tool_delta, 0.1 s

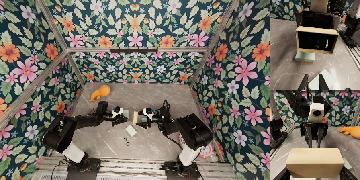R 0 698 364, -100 5 7, 8 2 100, 76. L -86 723 368, 96 26 -5, -3 -11 -99, 18. Camera 853, -2 74 67, 100 3 0

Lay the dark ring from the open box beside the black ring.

R500500500500500500498 L537503508497518511499
